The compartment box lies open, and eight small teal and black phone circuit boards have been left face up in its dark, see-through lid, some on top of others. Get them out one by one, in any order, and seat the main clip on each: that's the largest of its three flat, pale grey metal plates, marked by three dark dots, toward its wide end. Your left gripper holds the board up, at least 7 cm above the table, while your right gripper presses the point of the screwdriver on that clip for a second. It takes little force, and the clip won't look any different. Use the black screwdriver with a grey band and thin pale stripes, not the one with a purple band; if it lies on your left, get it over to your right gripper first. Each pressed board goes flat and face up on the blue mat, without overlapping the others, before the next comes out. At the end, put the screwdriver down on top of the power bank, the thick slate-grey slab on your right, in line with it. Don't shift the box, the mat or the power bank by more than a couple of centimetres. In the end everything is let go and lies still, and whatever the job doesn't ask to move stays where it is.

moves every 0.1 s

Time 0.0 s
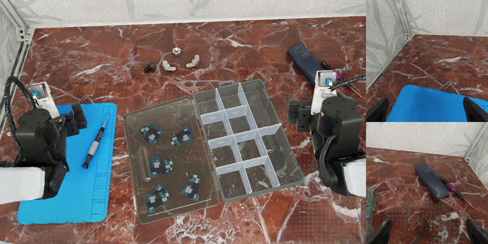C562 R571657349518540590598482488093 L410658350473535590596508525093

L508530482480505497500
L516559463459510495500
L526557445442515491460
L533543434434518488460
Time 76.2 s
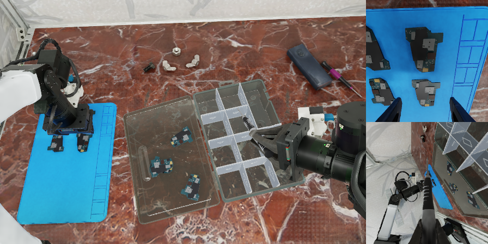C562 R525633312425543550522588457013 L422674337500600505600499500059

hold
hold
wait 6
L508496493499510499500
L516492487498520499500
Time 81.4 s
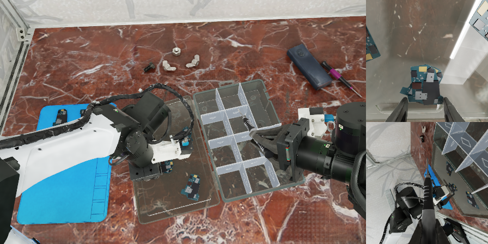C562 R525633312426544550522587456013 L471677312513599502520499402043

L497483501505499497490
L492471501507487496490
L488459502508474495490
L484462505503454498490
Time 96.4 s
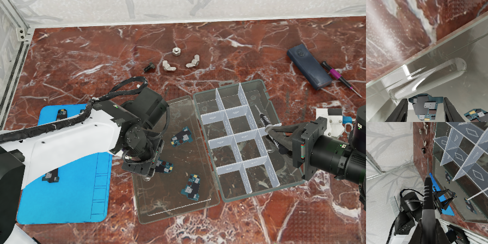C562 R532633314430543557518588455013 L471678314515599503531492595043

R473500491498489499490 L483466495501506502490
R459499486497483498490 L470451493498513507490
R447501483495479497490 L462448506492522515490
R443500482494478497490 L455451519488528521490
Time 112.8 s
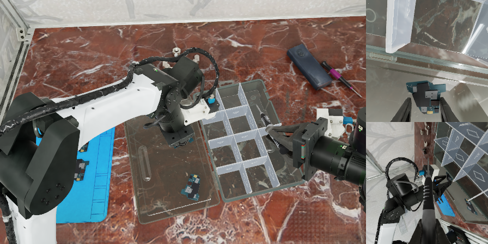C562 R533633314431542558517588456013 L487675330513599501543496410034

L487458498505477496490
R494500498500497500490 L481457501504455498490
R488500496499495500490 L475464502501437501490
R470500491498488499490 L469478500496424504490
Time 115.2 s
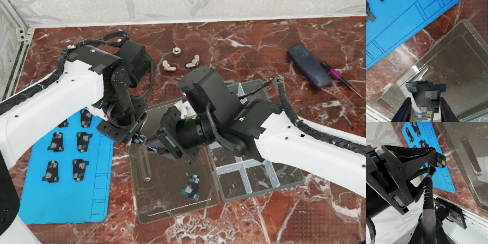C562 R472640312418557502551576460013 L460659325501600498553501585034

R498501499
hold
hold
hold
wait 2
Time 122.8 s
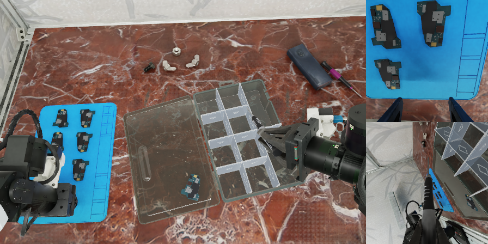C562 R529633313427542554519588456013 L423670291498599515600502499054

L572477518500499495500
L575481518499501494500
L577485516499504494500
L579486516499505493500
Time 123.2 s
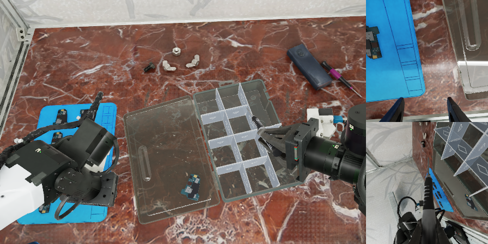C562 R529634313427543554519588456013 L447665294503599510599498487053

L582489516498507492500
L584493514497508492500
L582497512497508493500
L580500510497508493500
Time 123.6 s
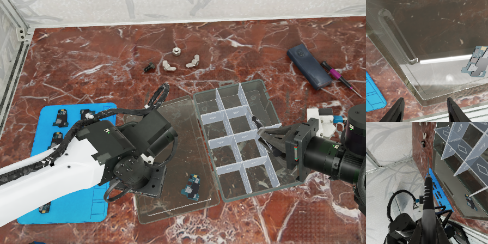C562 R529634313427543554519588456013 L473665298508600505597493475053

L568502509497507494500
L558503508497506495500
L540501506498504497500
L529499505499503498500
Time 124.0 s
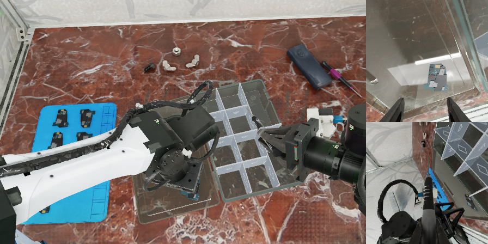C562 R529634313427543554519588456013 L490667300512599501595489469053

L516498503
L510498501
L506498500
L505498500
L505498500
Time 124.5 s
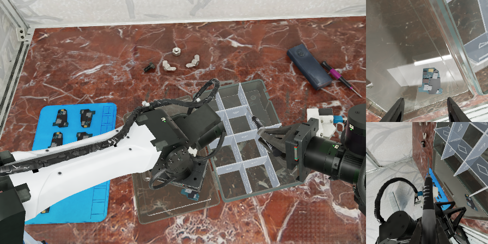C562 R529634313427543554519588456013 L492666301512599501594489469053

L505498500
L505498500
L503499499
hold
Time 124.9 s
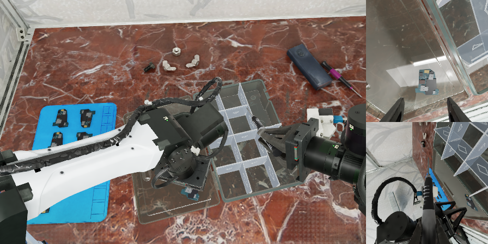C562 R529634313427543554519588456013 L493666301513599501594488468053

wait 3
L506506502502501498500
L512512503504501495500
L511520501503502496500
L506527498
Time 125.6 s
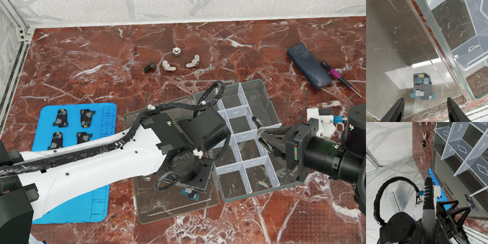C562 R529634313427543554519588456013 L495669300515599502593486467053

L501525498500501501500
L498519497
L498511499500500501500
L496508498
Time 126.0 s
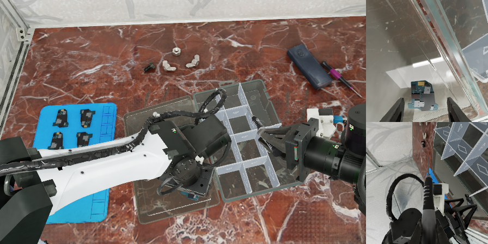C562 R529634313427543554519588456013 L495674300514599501593487466053

L496507499
L496506499
L496506499
L497505499
L497505499
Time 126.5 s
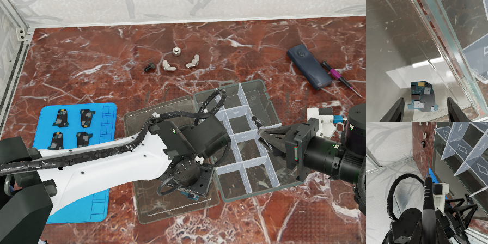C562 R529633313427543554519588456013 L495674300514599501593487466053

L496505499
L497505499
L498503500
hold
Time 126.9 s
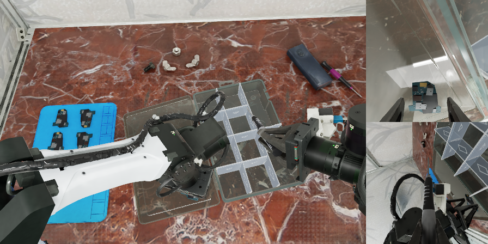C562 R529633313427543554519588456013 L495675299514599501593487466053

hold
hold
hold
L499500501500500501460
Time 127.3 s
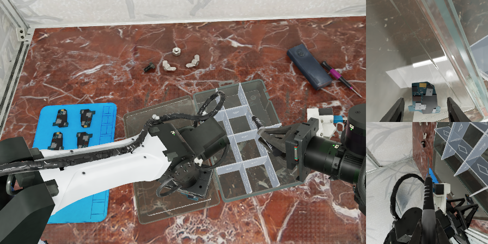C562 R529633313427543554519588456013 L495675299514599501593487466043

L499500501500500501460
L499500500500500501466
L499500500500500501466
L499500500500500501466
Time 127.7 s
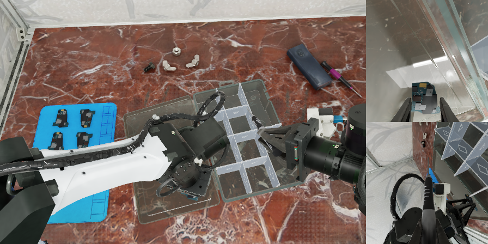C562 R529633313427543554519588456013 L495675299514599501593487466034

L498491501502500498490
L497482501503500496490
R494500498500498500490 L482469504503487497490
R489500496499495500490 L468455508502475497490
R474501490498489499490 L457456526499460501490
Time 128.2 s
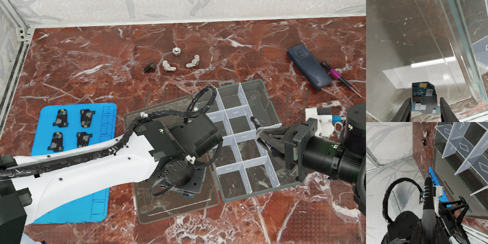C562 R527633312426542552520588457013 L490668300515599505596486478034

R461501485496484498490 L448466542496450505490
R448503481494479497490 L440478548491440508490
R445504480494479497490 L436483546489435508490
R442505480494479496490 L438488533488435508490
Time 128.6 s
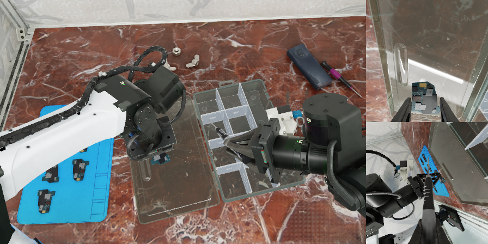C562 R510633307417547530532584457013 L473661318507600505592492538034

R441505479495479496490 L442490521487436508490
R439503482496481496490 L460491513491455505490
R438504483496482496490 L475491511496472502490
R441507497497487496490 L488493505498487501490
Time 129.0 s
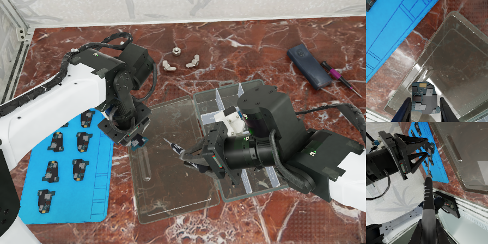C562 R489634302415551508545581462013 L461660325501600499567500574034

R445509510497491497490 L494494501499494500490
R458514518497496496490 L497495500499497500490
R467517517497497496490 L497495499
R480517509497498497490 L497495499
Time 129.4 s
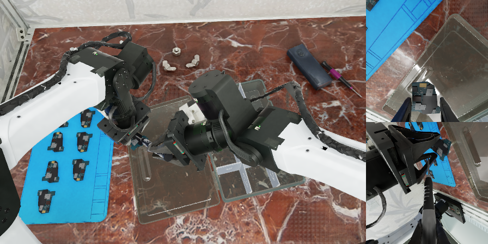C562 R475637308416554502549578462013 L461660326501600499565500576034

R487517503498498497490 L497495499
R494514497498499497490 L497495499
R496508496 L498496500
R497505497 L499497499
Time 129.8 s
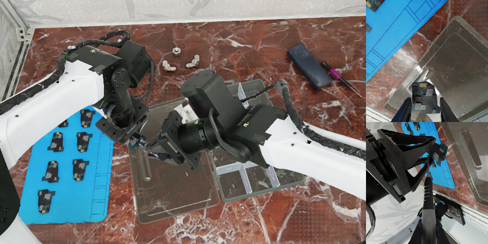C562 R473639308417555501551577461013 L460659326500600498564501577034

R498505498 L501498500
R499506498
R499506497
R499506498
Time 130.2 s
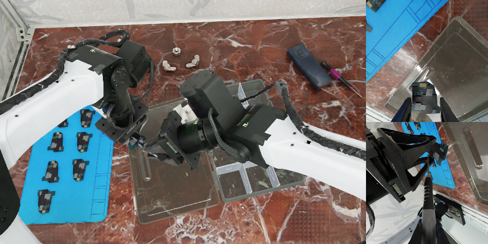C562 R473639308417555500551577461013 L460659326500600498564501577034

R499506499
R500505500
R501503500
hold
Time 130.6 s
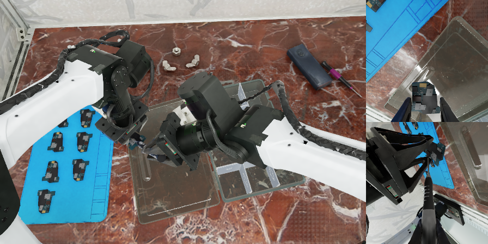C562 R472640308417556500552576461013 L460659326500600498564501577034

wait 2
R501503498
R502505497499499499490
R502506497
R502508497
R503509496
R503511496498499498490
R504511495498499498490
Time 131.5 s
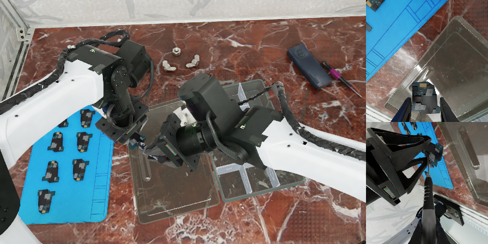C562 R473641308418557500552576460013 L460659325500600498564501577034

R504511495498499498490
R504510496
R503509496
R503508496
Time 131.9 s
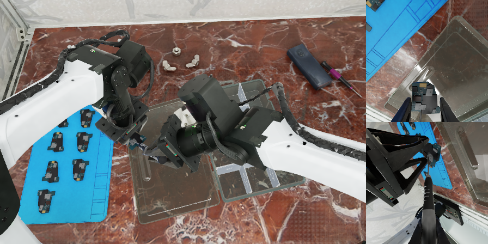C562 R473642307418557500552575460013 L460659325500600498564501577034

R503508496
R503508496
R502507497
R502505497
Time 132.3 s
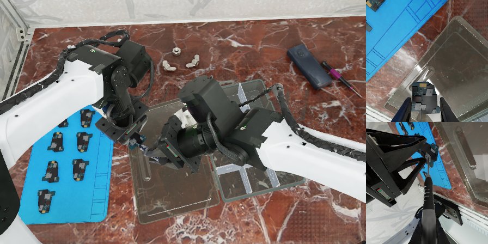C562 R473642307418557500553575460013 L460659326500600498564501577034

R501505497
R502505498
R502504498
R502504498
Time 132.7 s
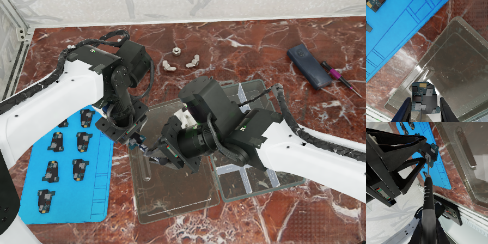C562 R473643307418557500553575461013 L460659326500600498564501577034

R502504498
R502504498
R501504498
R501504498
R501504498
R501504498
R501504498
R501504498
R501504498
R501496499
R500488500
R518479488500498496490
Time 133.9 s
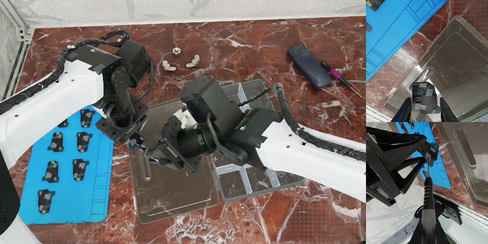C562 R473642307418558498554575461013 L460659325501600498564501577034

R537470475502496493490
R559477490514491489490 L495502500503511500490
R572486512526486487490 L490505498505522499490
R570495542534487488490 L473516481504538501490
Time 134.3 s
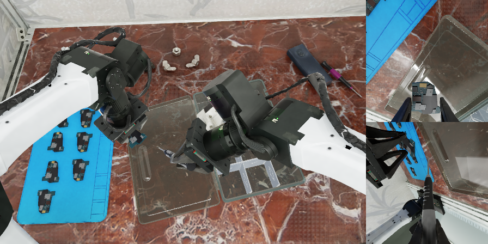C562 R490641304427568496566569468013 L459658326504600503572495569034

R565500554537487489490 L456526466502549503490
R559497560539488490490 L444532452500555505490
R556495565541488489490 L440533447500558505490
R556495570541489488490 L441533446500556504490
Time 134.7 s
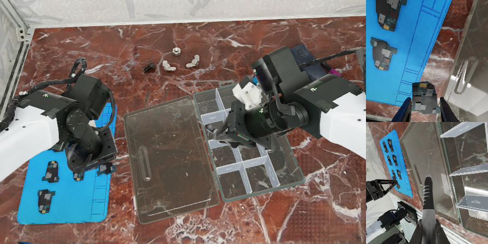C562 R512646319436576509576565490013 L441665310503600503595496531034

R556495572541490487490 L441533446499552504490
R558493575542491486490 L451532457499538504490
R558490578543491486490 L461532465499526503490
R559489581544491485490 L478530479498513502490
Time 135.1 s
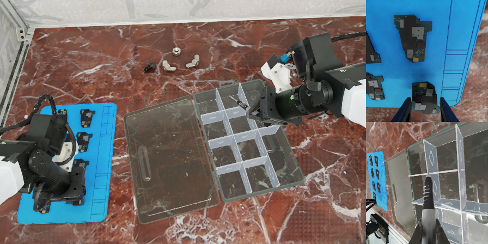C562 R532652335445580524583554510013 L425673296502600503600498502034

R560488582544491484490 L489528487497503501490
R561486583544491482490 L496521491495501501490
R562483583545492482490 L498517489494500501490
R564481584545493481490 L498514488493501501526
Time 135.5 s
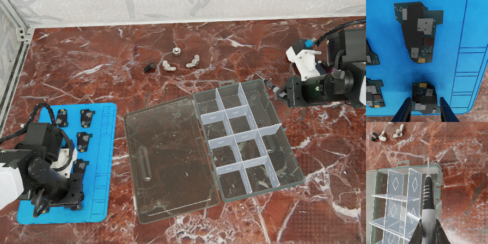C562 R551659352454578542588538527013 L423677295502600503600498501035

R566480583544493480490 L498512487494501501526
R566480581542494480490 L498508488499501501523
R566479579540495480490 L499504489504501501500
R558479569535497483490 L499496491513501500500
